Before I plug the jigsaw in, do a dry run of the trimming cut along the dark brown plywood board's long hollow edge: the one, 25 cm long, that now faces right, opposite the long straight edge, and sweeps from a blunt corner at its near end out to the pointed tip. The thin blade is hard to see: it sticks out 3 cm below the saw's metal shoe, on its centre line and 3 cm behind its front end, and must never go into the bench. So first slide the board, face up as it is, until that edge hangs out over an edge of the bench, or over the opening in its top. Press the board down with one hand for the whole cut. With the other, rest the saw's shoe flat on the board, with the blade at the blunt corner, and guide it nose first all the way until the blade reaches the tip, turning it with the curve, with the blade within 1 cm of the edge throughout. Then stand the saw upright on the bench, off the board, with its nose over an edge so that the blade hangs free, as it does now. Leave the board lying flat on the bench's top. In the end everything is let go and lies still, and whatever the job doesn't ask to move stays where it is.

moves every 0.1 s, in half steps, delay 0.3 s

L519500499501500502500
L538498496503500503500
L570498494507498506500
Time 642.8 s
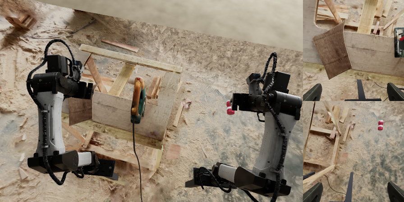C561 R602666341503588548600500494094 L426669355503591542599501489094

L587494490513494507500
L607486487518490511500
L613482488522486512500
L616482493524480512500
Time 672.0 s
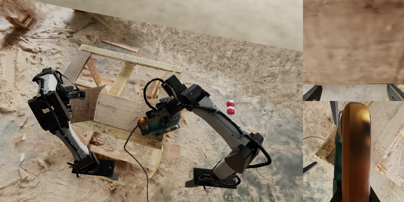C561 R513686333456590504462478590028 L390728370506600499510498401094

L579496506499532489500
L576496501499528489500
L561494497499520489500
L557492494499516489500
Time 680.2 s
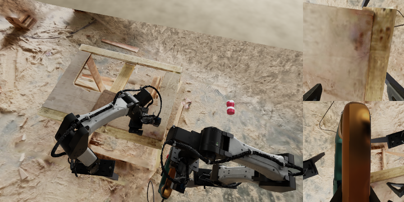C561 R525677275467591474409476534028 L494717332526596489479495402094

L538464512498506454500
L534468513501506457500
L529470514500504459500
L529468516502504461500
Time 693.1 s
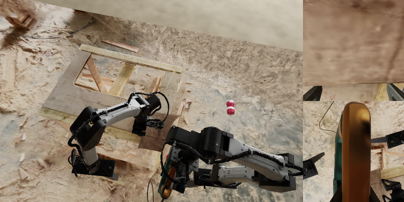C561 R524677275466591474409476534028 L493728335502600493479494402094

L546434491493508432500
L551432495495508431500
L551428495496510429500
L551422495498510429500
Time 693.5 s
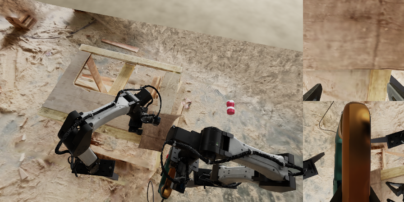C561 R524677275466591474409476534028 L492721334520597489481493402094

L550420497498510427500
L548428498500510436500
L544434499502508445500
L541444502507508456500
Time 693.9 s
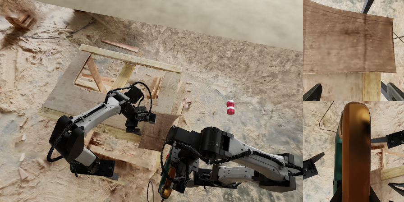C561 R524677275466591474409476534028 L494714331545587481479490403094

L535452507509506465500
L530458510511506472500
L526462511510504476500
L526464511510504478500
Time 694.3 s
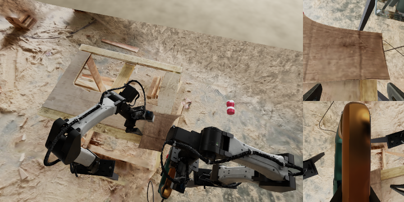C561 R524677275466591474409476534028 L496710330558578477476490403094

L524464512510502478500
L522468512511502480500
L516476510510502486500
L511486507504502493500
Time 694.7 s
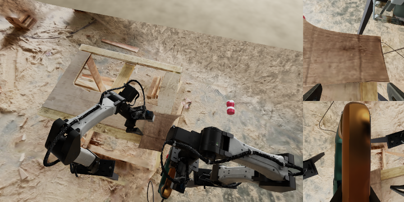C561 R524677275466591474409476534028 L497709330561576477475491404094

L505496503
hold
hold
hold
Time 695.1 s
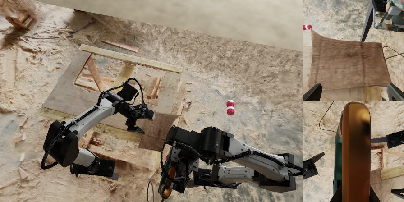C561 R524677275466591474409476534028 L499705331566572479473497404094

hold
hold
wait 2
L500506500
L498506499
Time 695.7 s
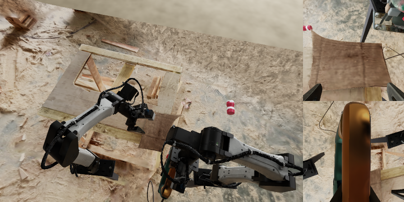C561 R524677275466591474409476534028 L499705331567571480473498404094

L498504499
hold
hold
R496500501500498500490 L502508509500498500460
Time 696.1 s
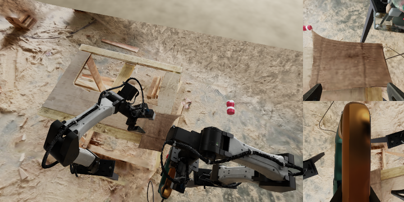C561 R524677275466591474409476534028 L500705331567572479473497404094

R491500502 L505516520501498498460
R482500504500496500490 L513526538499498496460
R478498505 L519532555500498492460
R476498504501494502490 L526536567502498486460
R477496502501492504490 L531534572503498482475
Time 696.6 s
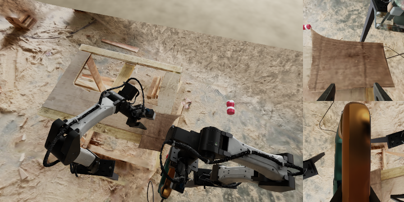C561 R524678275467591474409477534028 L500707332566572479474496404050

R477496502501492504490 L533530571505498483493
R477496500501492504490 L534526569505500483500
R477496500501492504490 L528520553506500483500
R478496498501490504490 L521520539506500485500
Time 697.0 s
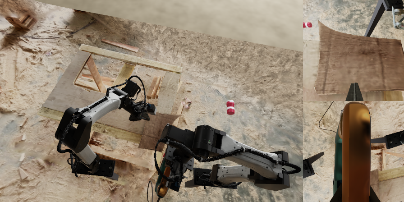C561 R520678276468591474408477533028 L502715342568570478476493403000

R478494498501490504490 L515518522503502488500
R476494498501490504490 L511520515503502490500
R478494498501492504490 L508524510502502492500
R478496498501492504490 L506524508502500492500
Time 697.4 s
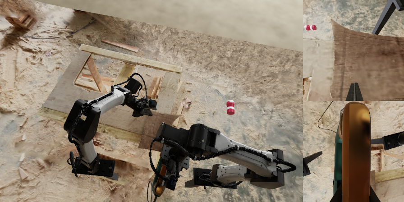C561 R517678277468591474408476530028 L505720350571567480477496403000

R484498498501492504490 L504528501
R490498497499494504490 L499532496
R497496495499494504490 L496530491
R500496494499496504490 L494528490
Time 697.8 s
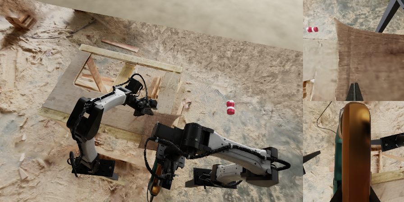C561 R513679278468591473407476528028 L507723352573566481476498403000

R502498494 L494528490
R500500494 L492528490
R500502494 L490530489
R502504494 L488532489
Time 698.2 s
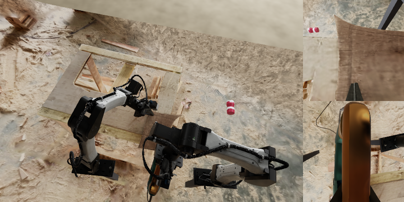C561 R512679278468591473407475527028 L507726352573565481476499403000

R502504492 L488534489
R504504493 L489534487
R506506493 L488532489497500505500
R506506493 L489534487496500507500
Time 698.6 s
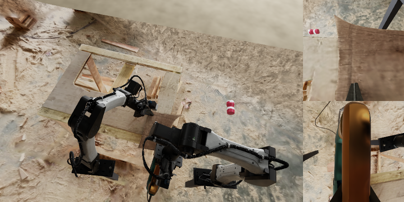C561 R511679278467591474407474526028 L507726352575563481476500403000

R506506493 L488534489496500507500
R506506493 L488534489496498507500
R506506493 L488532489496498507500
R506504493 L490532489496498509500
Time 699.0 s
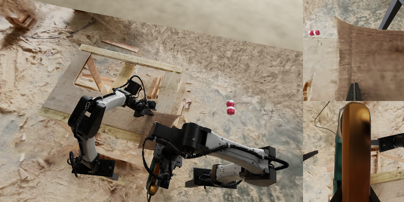C561 R511679278467591474407474526028 L507726352576562481475500403000

R508500494 L488532489495498511500
R507496496 L488532491495498513500
R505494497 L488532491495498513500
R504494499 L488532491495498513500
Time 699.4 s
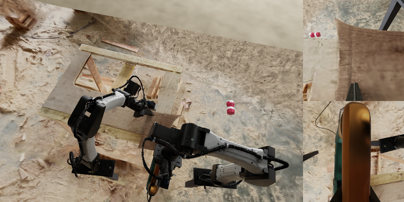C561 R511680278468591473407475526028 L507726352577561481475501403000

R504494499 L488532491495498513500
R504494499 L488532491495498513500
R504494499 L488532491495498513500
R504494499 L490532491497498512500
R502496499 L490532491497498512500
L488532489495498513500
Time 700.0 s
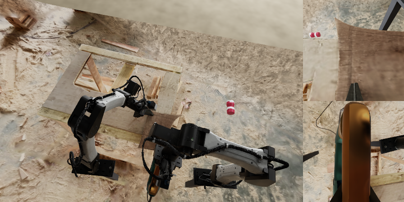C561 R511680278468591472407475525028 L507726352577561481475501403000

L488532491495498513500
L488532491495498513500
R502508499 L488532491495498513500
R505514497 L488532491495498513500
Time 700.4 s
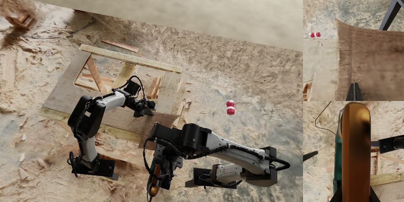C561 R511680278467590472407474525028 L507726352577561481475501403000

R504518499 L488532491495498513500
R502518501 L488532491495498513500
R498512501 L488532491496498514500
R493510502 L488532491496498514500
R491506502 L488532491495498513500
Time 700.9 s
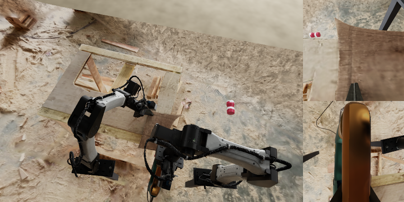C561 R513682277468591472406475525028 L507726352577561481475501403000

R491504502 L488532491495498513500
R495502505 L488532491495498513500
R494502507 L487532493497498512500
R496502514 L487530493497498512500
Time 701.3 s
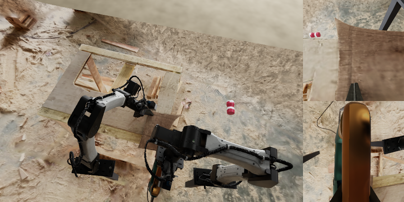C561 R513683277468591472407475525028 L507726352577560481475501403000

R497502518 L487532493497498512500
R500502523 L488532491495498513500
R503502530 L488532491495498513500
R505502536 L487532493496498514500
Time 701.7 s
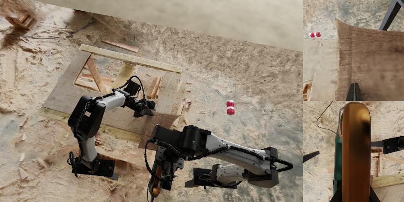C561 R513683277468590472406475525028 L507726352577560481475501403000

R506504539501504498490 L487530493497498512500
R506504539 L487530493497498512500
R509504537497504495490 L487530493497498512500
R507504535497504495490 L487532493497498512500
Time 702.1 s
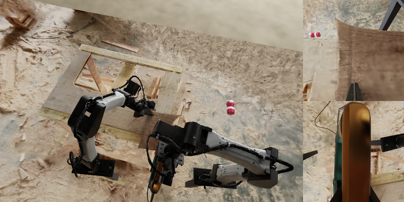C561 R513683281466590472407473525028 L507726352577560481475501403000

R507504535495504495490 L487532493497498512500
R505504535496504493490 L487532493495498513500
R505502536494504492490 L488532491495498513500
R502502538494506492490 L488532491495498513500
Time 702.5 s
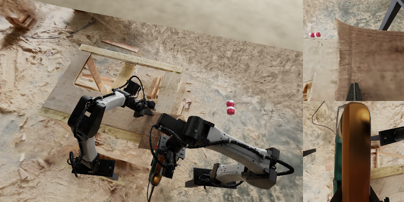C561 R515683287464590475408471528028 L507726352577560481475501403000

R498502539494506492490 L489530493497498512500
R496502540494506492490 L487530493497498512500
R495502542494506492490 L487530493497498512500
R497502543493508494490 L487532493497498512500
